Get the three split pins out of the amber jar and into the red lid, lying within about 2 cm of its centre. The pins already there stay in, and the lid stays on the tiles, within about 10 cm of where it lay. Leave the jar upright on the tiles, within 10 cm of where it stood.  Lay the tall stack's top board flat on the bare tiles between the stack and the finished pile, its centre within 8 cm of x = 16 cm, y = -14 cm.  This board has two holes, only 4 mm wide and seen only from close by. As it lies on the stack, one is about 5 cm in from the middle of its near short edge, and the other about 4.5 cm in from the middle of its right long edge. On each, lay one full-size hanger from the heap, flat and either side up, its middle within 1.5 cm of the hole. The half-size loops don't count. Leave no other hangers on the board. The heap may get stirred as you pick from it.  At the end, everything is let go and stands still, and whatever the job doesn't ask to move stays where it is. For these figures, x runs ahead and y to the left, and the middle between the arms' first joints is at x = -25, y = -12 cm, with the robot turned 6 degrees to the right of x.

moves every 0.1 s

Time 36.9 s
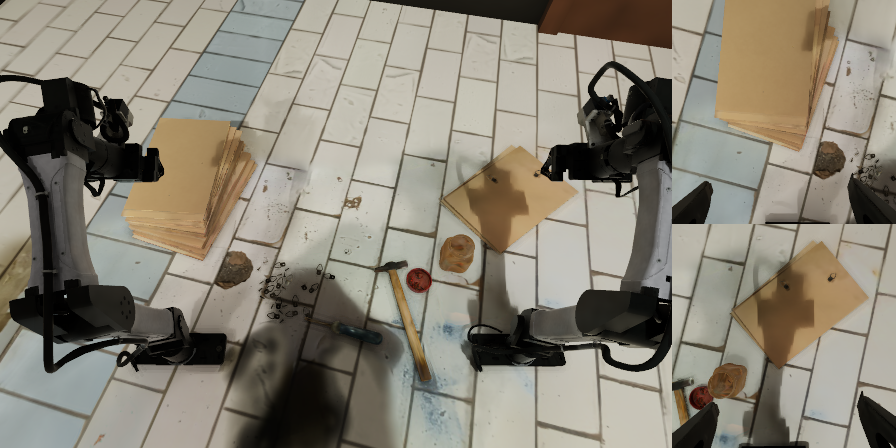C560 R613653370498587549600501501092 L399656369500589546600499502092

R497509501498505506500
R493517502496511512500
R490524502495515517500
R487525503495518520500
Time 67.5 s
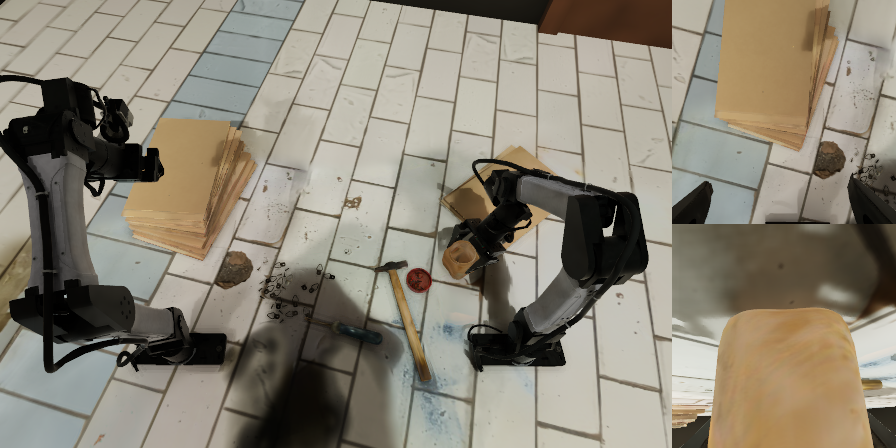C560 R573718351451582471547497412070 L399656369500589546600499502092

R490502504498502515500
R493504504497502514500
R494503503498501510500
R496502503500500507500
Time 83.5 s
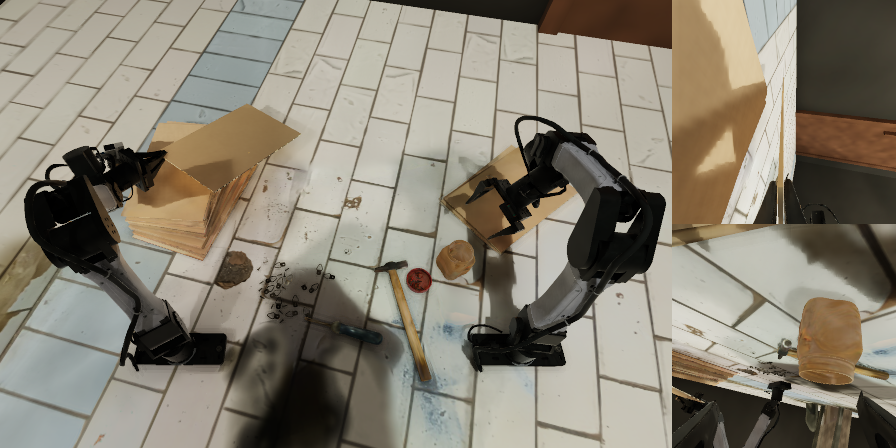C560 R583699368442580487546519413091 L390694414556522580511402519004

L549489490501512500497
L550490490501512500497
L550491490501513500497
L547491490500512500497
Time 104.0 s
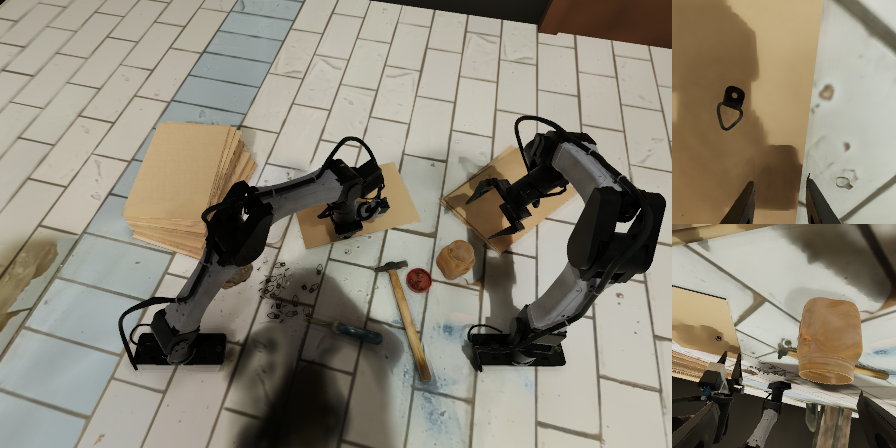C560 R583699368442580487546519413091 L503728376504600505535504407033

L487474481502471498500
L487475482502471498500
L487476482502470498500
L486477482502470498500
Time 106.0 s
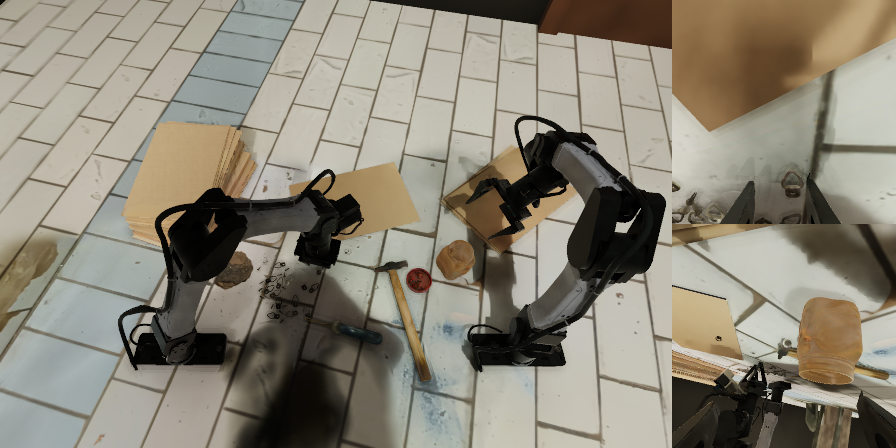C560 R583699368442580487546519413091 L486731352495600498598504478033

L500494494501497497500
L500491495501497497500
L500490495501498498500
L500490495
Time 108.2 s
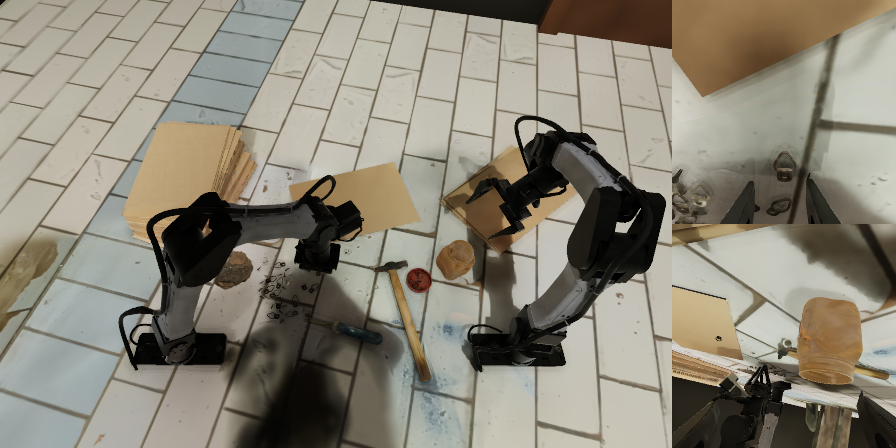C560 R583699368442580487546519413091 L487730348497600499599503487033

L501511501
L496518498
L491525495
L490520495
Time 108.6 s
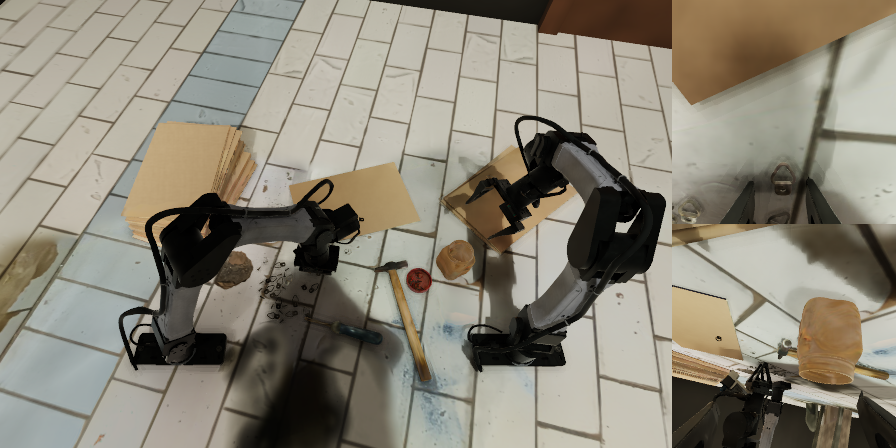C560 R583699368442580487546519413091 L487732349501600501599499488033

L491517495498500503500
L491517495498500504467
L491517495498500504467
L492517495497500504486
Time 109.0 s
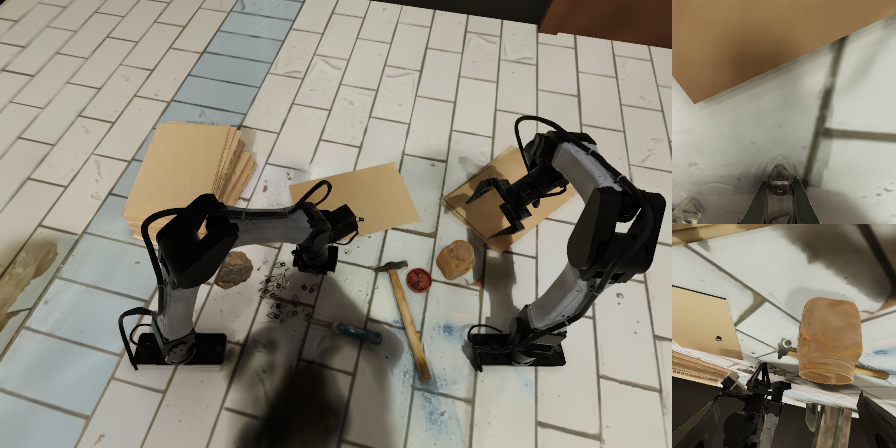C560 R583699368442580487546519413091 L487732348501600502599499488015

L493517495497500504485
L493517495497500504485
L495502497497500504490
L497487498497500505490
L501474509498500503490
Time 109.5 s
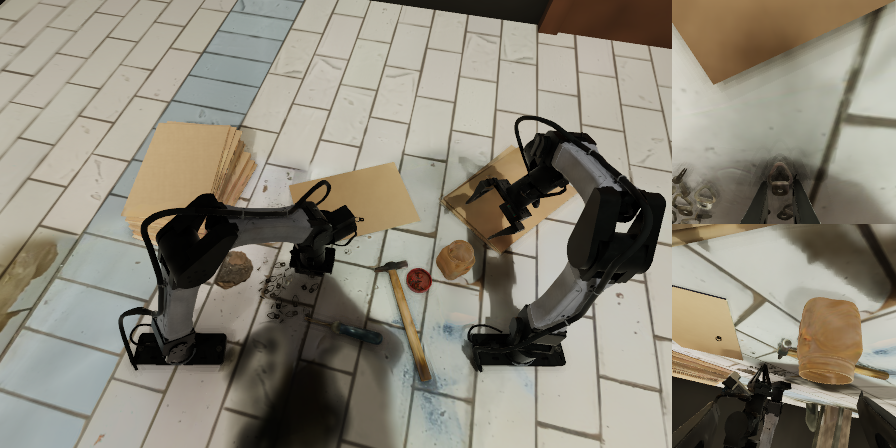C560 R583699368442580487546519413091 L484730346496600498599504488015

L513464525
L513473539502500496490
L507486548502500497490
L500499548
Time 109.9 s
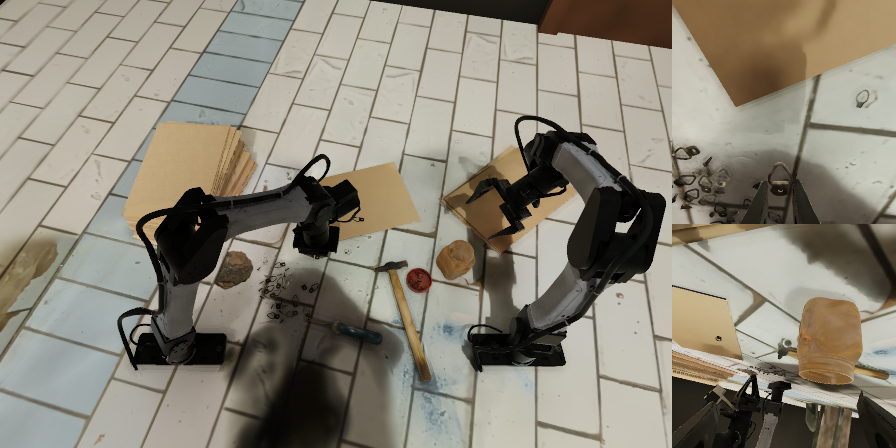C560 R583699368442580487546519413091 L487720356500600500599500490015

L497508547499503502490
L496509547499503502490
L497508548500503501490
L497507548500503501490
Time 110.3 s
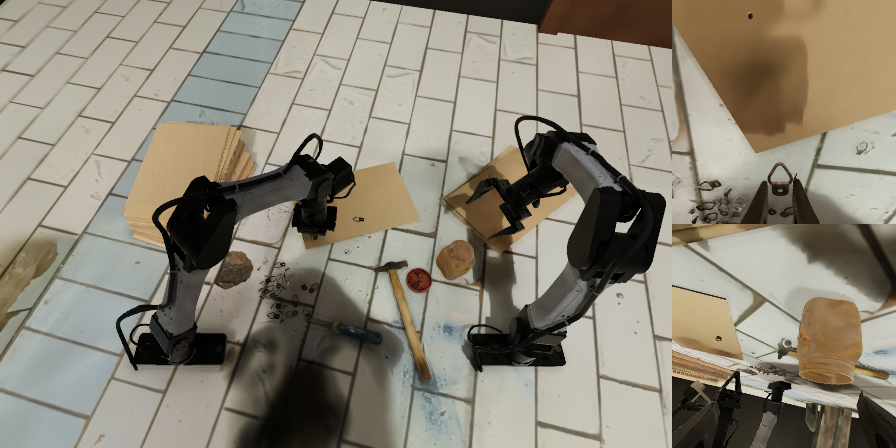C560 R583699368442580487546519413091 L485720369500600499600500490015

L497508547499504501490
L497509546500503501490
L497510534500503501490
L497510529499503501490
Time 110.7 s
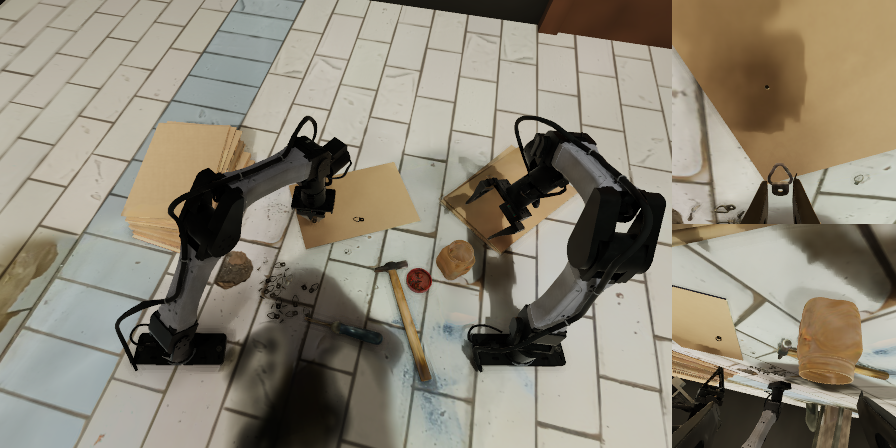C560 R583699368442580487546519413091 L484719381500600499599500490015

L497509526499503501490
L497510528
L495511525
L496511521
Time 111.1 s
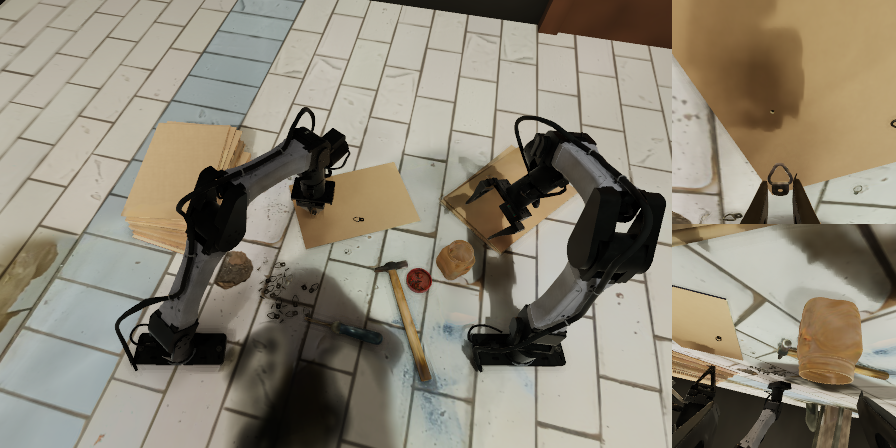C560 R583699368442580487546519413091 L484719386500600500599500489015

L497512519
L497512518
L496512518
L495512518
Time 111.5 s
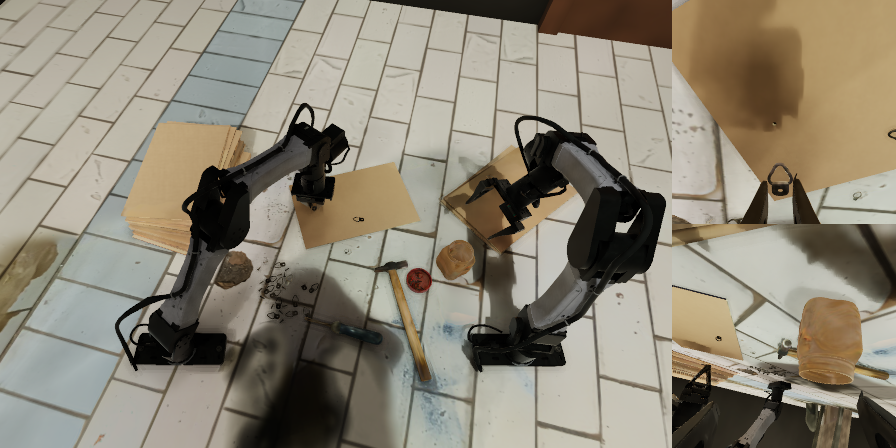C560 R583699368442580487546519413091 L484719390500600500599500488015

L495512516
L496512513
L496512510
L496512509
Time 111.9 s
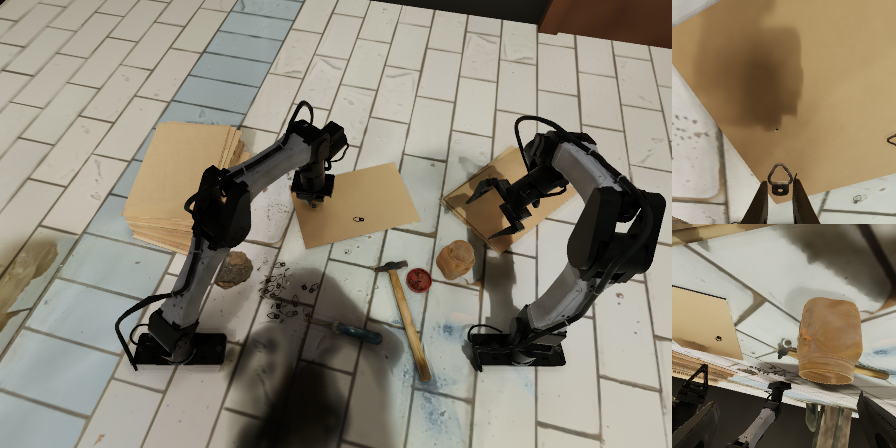C560 R583699368442580487546519413091 L484719391500600500599500488015

L496512509
L496512509
L496511506
L497506504
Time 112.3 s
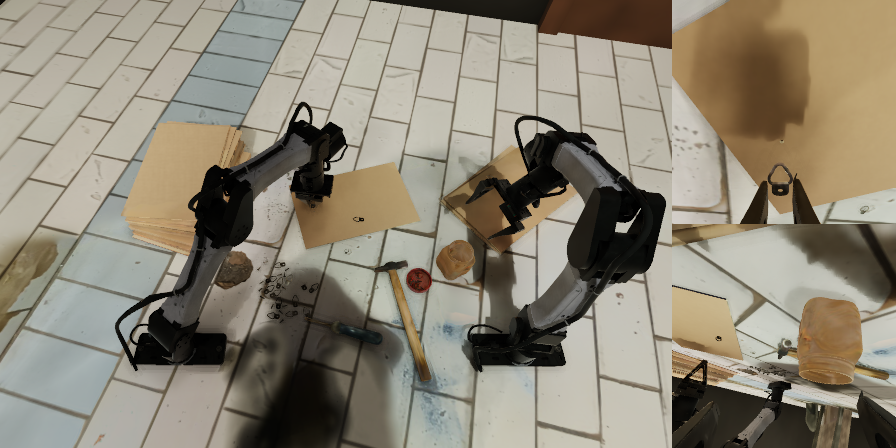C560 R583699368442580487546519413091 L482722393499600498599501488015

L500501502
hold
hold
hold
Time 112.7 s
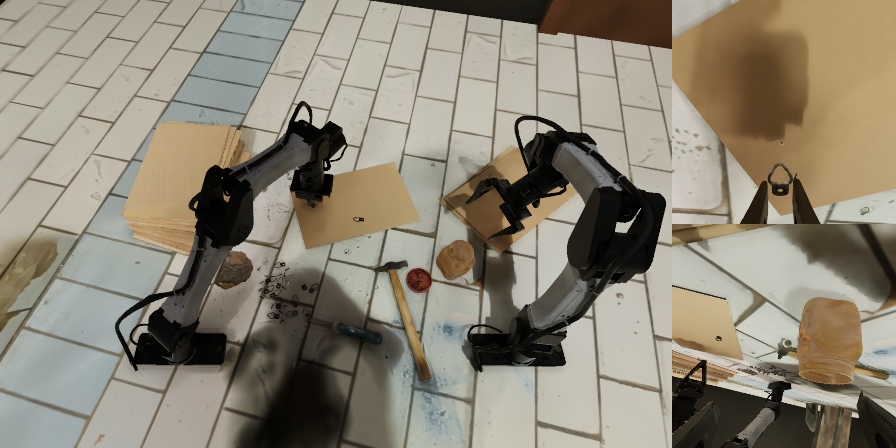C560 R583699368442580487546519413091 L483721393499600499599501487015

hold
L500514500
L500526501
L497532498
L493532494497500503490
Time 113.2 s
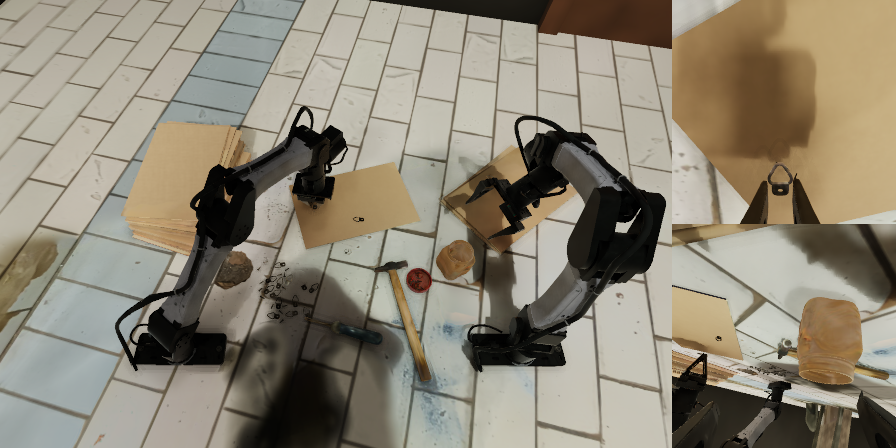C560 R583699368442580487546519413091 L484727395500600500599500487015

L493522494497500503490
L494513495498500502490
L495508496
L495507496
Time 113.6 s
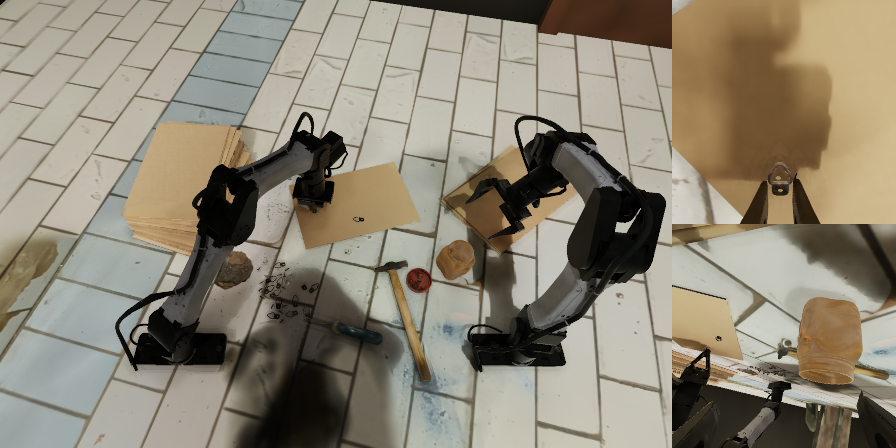C560 R583699368442580487546519413091 L483730394500600499599500487015

L495506496
L495505496
L496503497499500501519
L498500499500500501519
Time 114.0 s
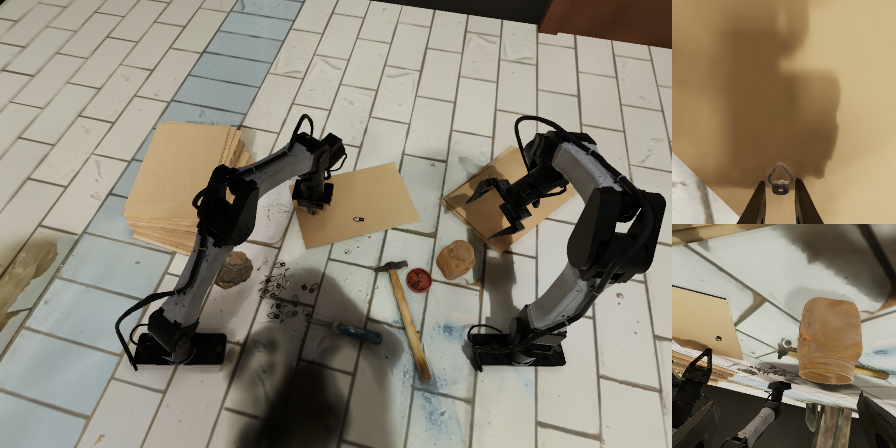C560 R583699368442580487546519413091 L482731393499600498599501487025

L498500499500500500515
L501500497
L501500497
L501500497
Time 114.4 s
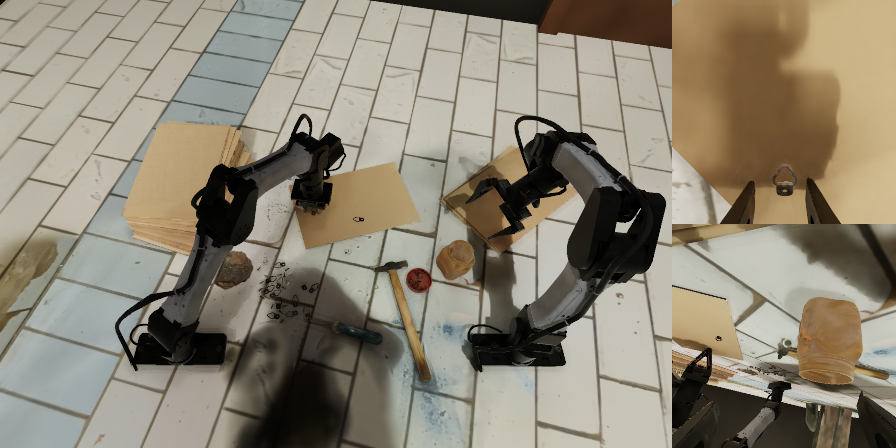C560 R583699368442580487546519413091 L482731394499600499599501487033

L500484496
L500469496
L492459486500500500514
L489452482504500496514
L482453474505500496522
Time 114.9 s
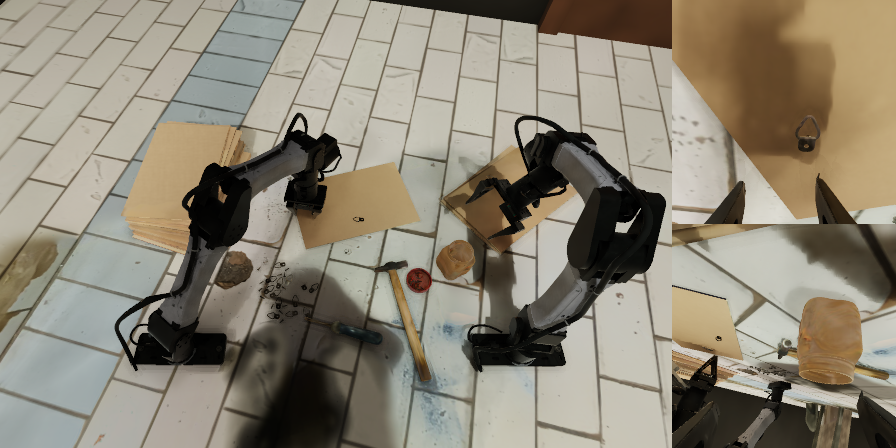C560 R583699368442580487546519413091 L476725386495600494599504487050

L481457472505500496515
L483467474504500496507
L482474473503500497516
L482475473503500498516
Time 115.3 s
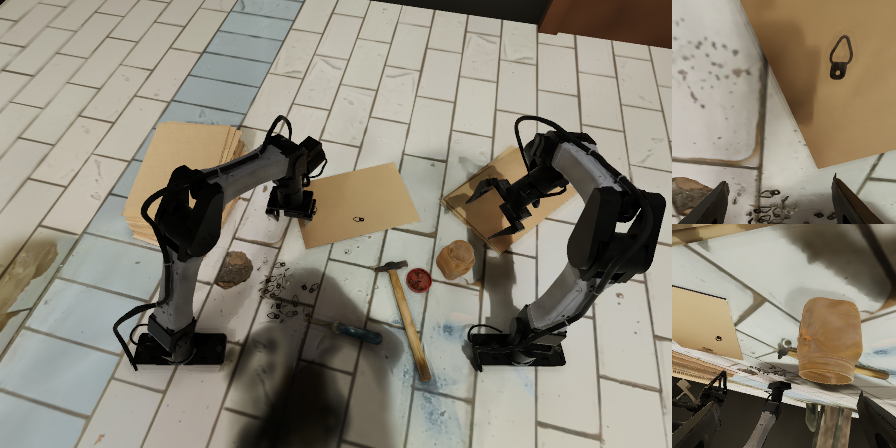C560 R583699368442580487546519413091 L469718376496600495599503487073

L483474475503500498507
L491477485504500497500
L493480488504500497515
L494483488503500497515
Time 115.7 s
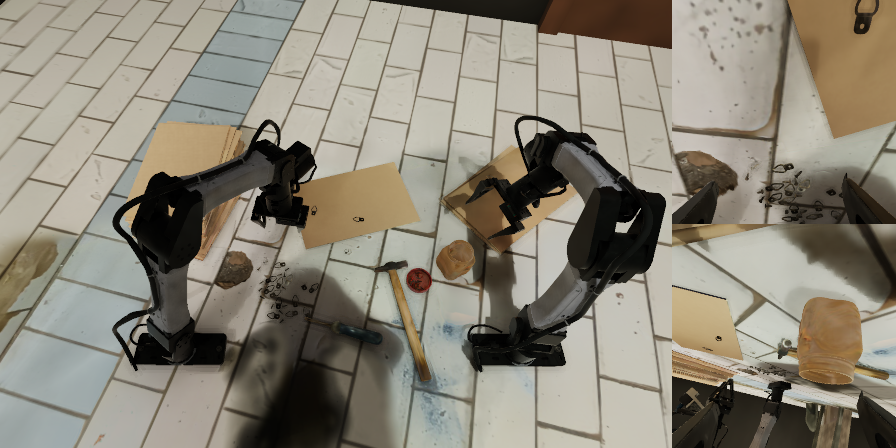C560 R583699368442580487546519413091 L464714370496600495599503488087

L493483487503500498508
L495483490503500497500
L497484492503500497500
L498486493503500497500
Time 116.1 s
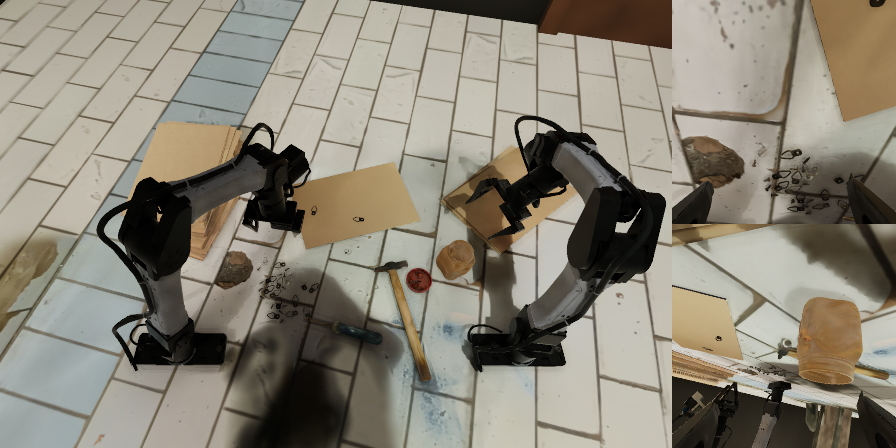C560 R583699368442580487546519413091 L461712366496600495599503488091

L498486494503500498500
L498486494503500498500
L498486494503500497500
L499487494503500498500
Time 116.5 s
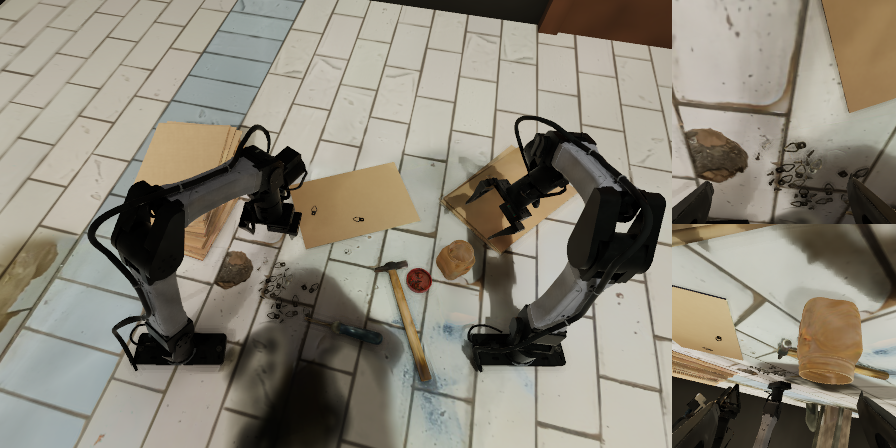C560 R583699368442580487546519413091 L460711364497600496599503488091

L501488497503500498500
L502489499503500498500
L502490499503500498500
L502490499503500498500
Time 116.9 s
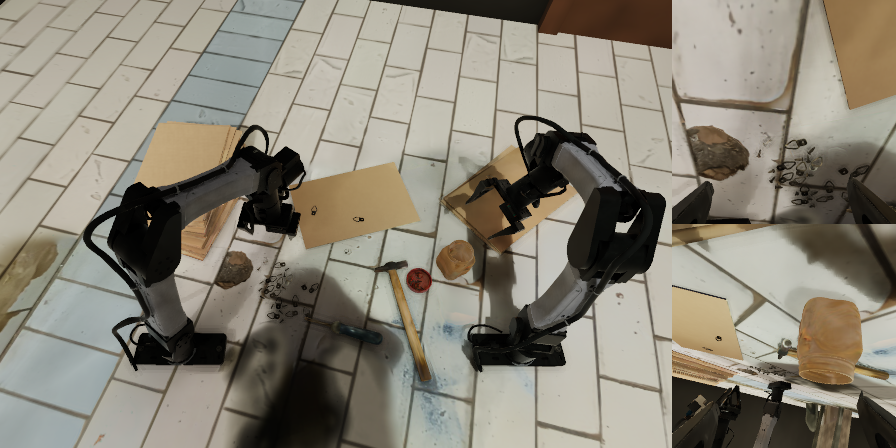C560 R583699368442580487546519413091 L459710363497600497599502488091

L503491500502500498500
L502495500
L501498500
L501498500
L501498501
L501498501
L501498501
L502498501
L502498501
L502498501
L502498502
L502498502
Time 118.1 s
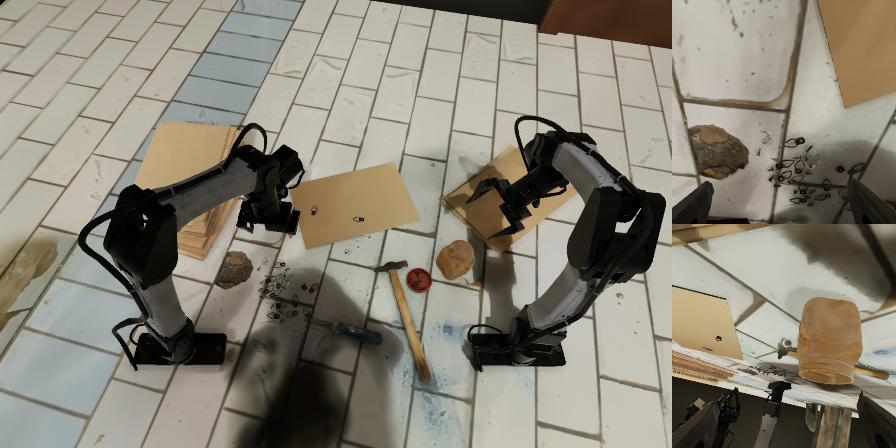C560 R583699368442580487546519413091 L459708363499600498599501488091

L501498502
hold
hold
hold
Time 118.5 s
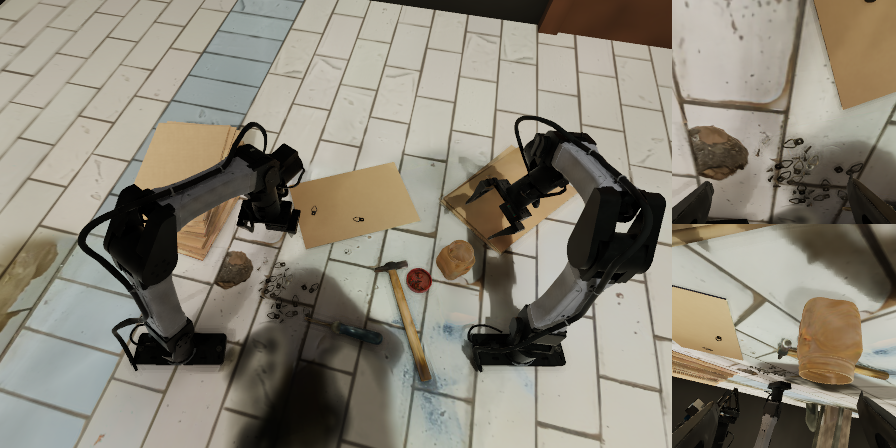C560 R583699368442580487546519413091 L460708364499600499599501488091

hold
hold
hold
hold
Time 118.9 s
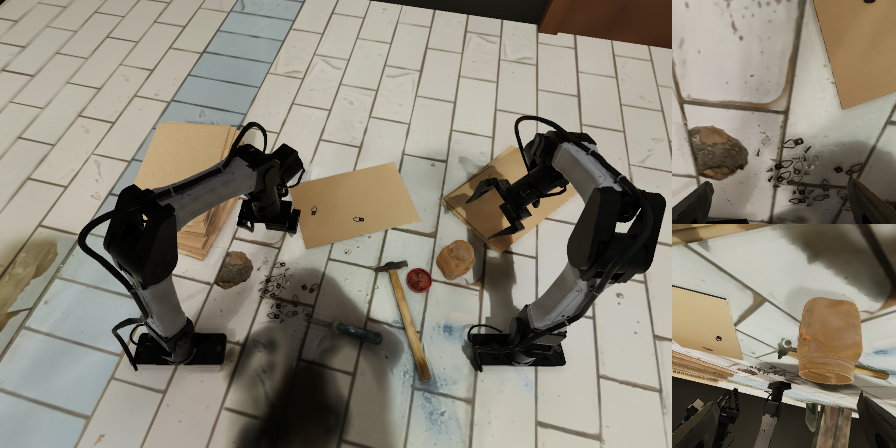C560 R583699368442580487546519413091 L460708364499600499599501488091

hold
hold
hold
hold
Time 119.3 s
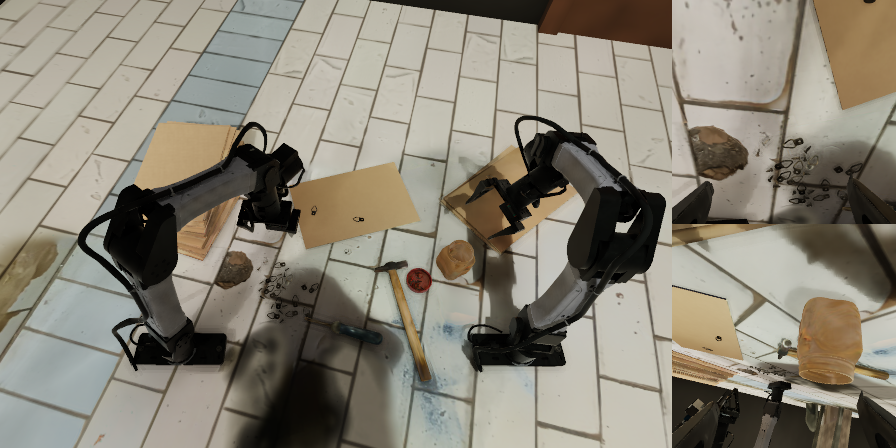C560 R583699368442580487546519413091 L460708364499600499599501488091

done
